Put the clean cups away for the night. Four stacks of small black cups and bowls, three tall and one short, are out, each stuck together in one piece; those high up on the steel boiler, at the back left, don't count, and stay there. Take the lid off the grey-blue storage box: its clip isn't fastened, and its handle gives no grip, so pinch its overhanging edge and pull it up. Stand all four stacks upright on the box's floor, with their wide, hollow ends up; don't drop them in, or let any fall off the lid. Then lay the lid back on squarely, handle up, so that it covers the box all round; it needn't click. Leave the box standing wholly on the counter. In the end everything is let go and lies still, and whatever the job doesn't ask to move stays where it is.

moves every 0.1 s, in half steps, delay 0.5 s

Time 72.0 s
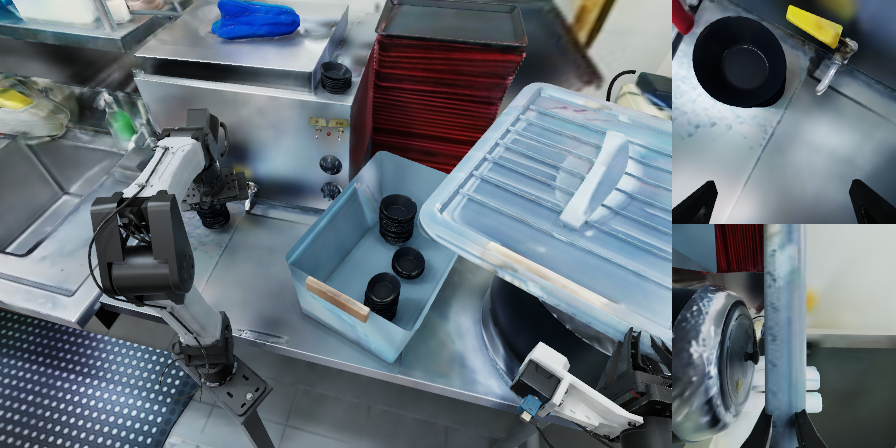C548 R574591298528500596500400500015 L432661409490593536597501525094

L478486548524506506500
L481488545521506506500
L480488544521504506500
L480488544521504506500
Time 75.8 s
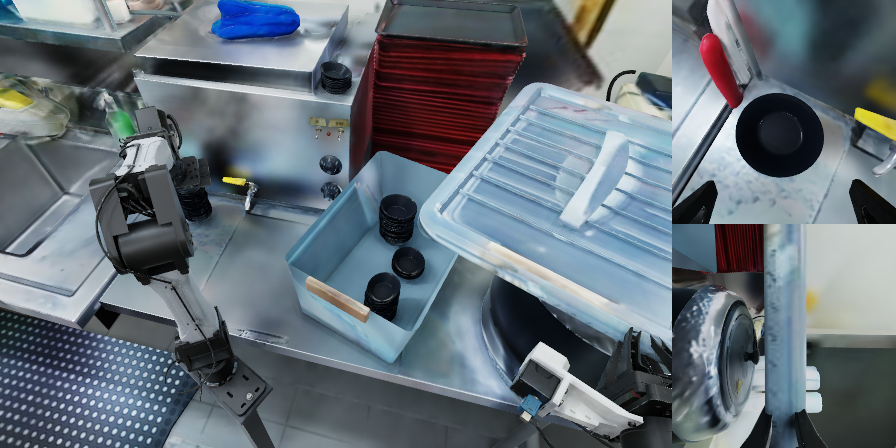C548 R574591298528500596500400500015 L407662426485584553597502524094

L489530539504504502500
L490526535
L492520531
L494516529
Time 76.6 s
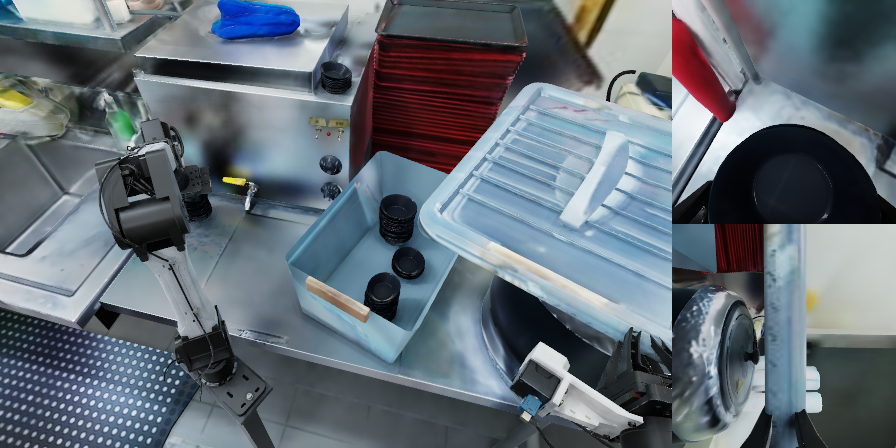C548 R574591298528500596500400500015 L404675434487585551597501523094

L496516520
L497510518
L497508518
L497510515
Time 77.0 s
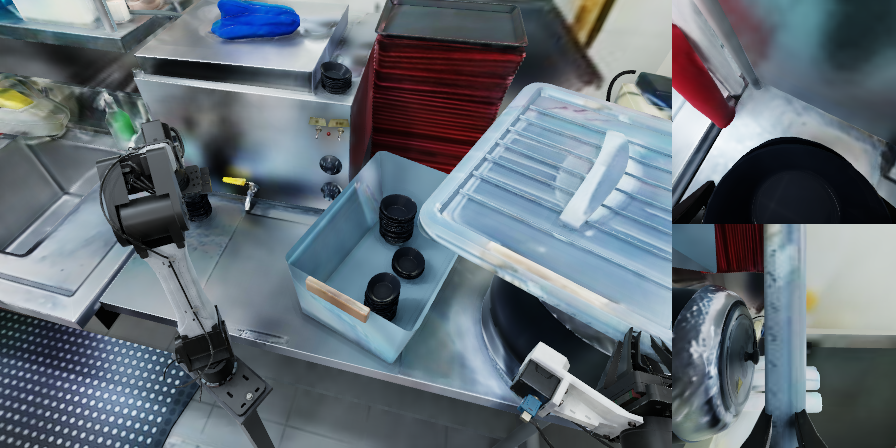C548 R574591298528500596500400500015 L403676435486585551597502523094

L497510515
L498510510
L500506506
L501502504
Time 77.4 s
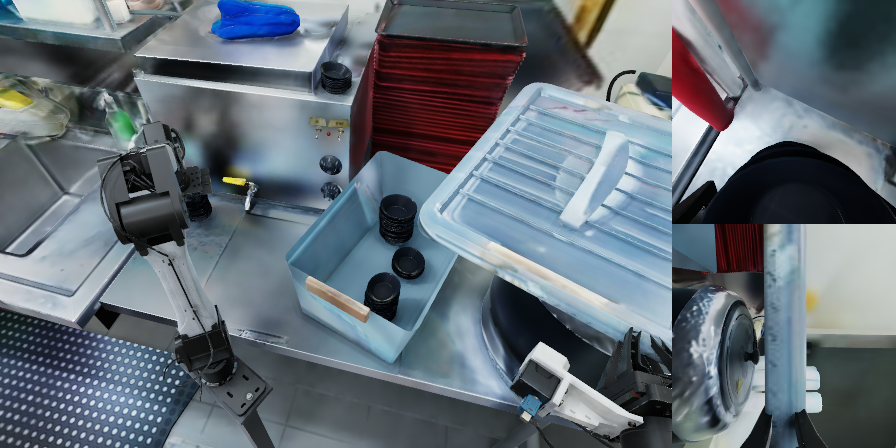C548 R574591298528500596500400500015 L403677436486585552597502523094

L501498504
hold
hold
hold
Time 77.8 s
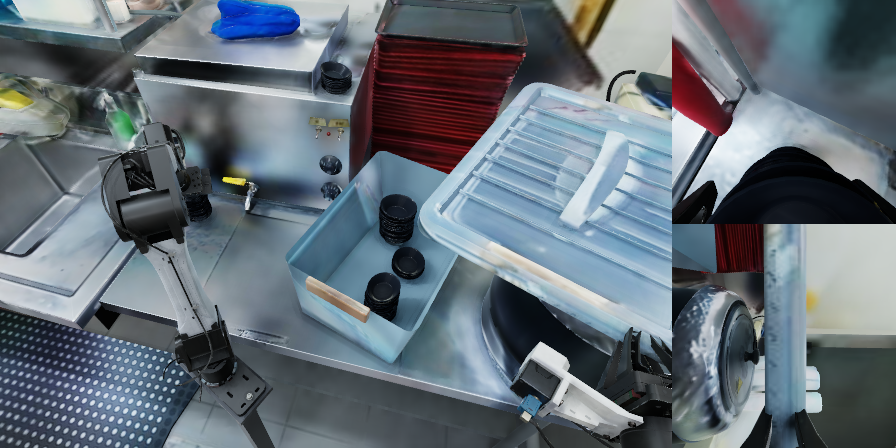C548 R574591298528500596500400500015 L402679438487585552597502522094

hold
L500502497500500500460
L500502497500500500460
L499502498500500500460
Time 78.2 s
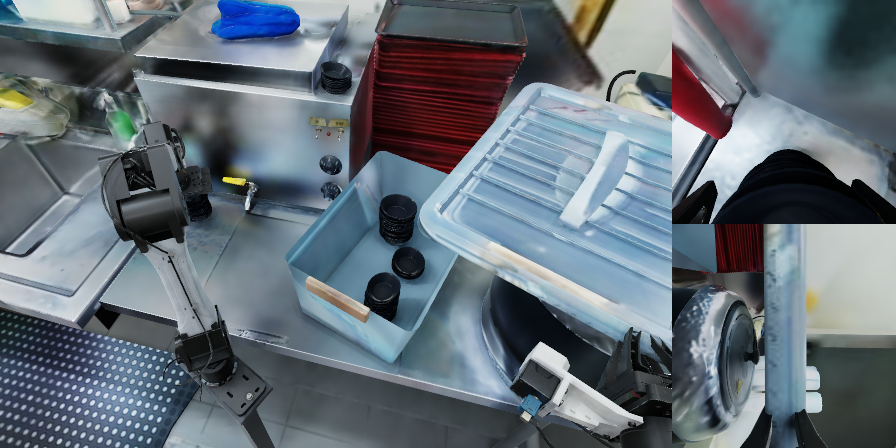C548 R574591298528500596500400500015 L402678438487584552598502522094

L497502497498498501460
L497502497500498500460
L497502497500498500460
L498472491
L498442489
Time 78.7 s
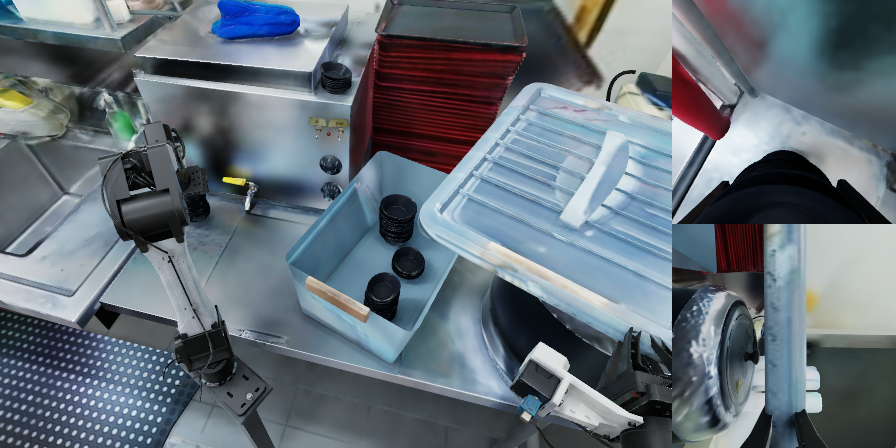C548 R574591298528500596500400500015 L402678439488584553598501521074

L496422477
L495400470
L492396470507500505490
L492398472510500505490
L496416483511500504490
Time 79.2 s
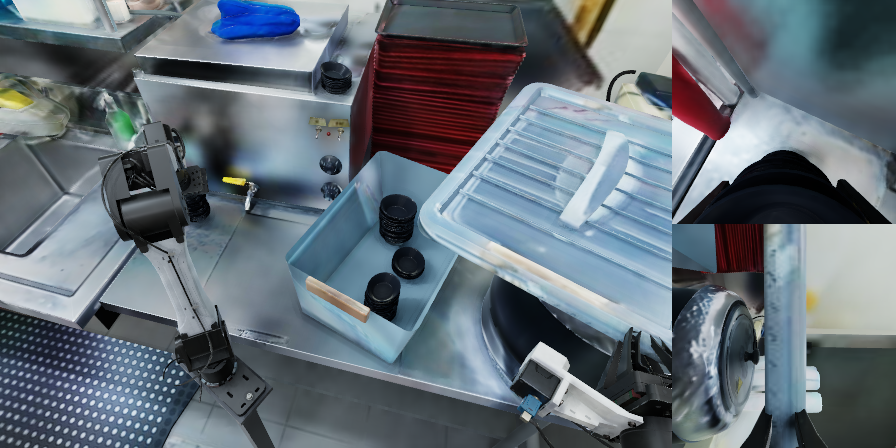C548 R574591298528500596500400500015 L403678438488585552598501521075

L497436487508500503490
L498448494510500502490
L496448498510500502490
L494446502511500504490
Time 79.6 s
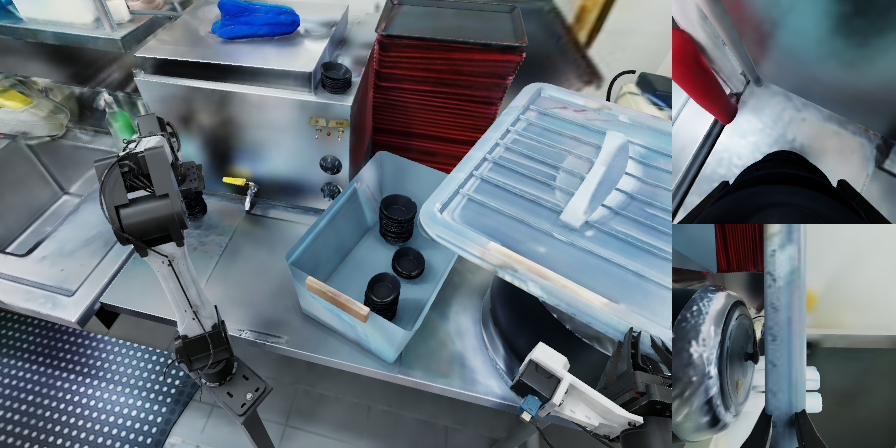C548 R574591298528500596500400500015 L402672434488587548598501522075

L494446505514500504490
L494446505514500504490
L494446505514500504490
L495450507514502504490
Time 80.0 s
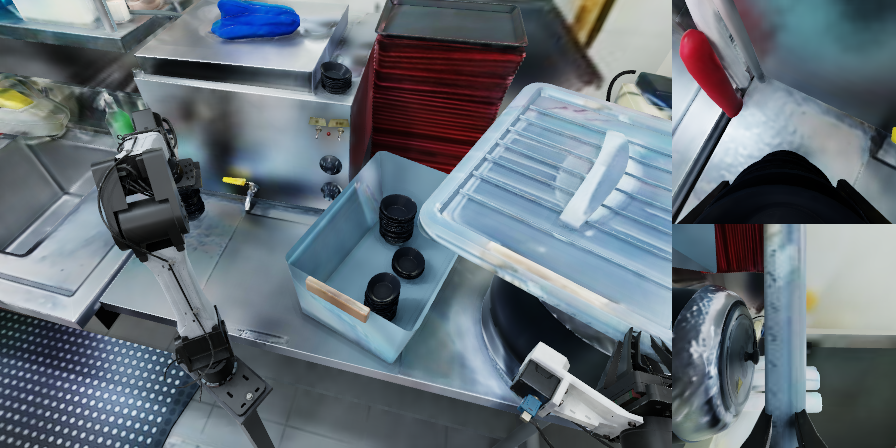C548 R574591298528500596500400500015 L403669432488587547598501522075

L498462507510502502490
L501482504
hold
L502510499
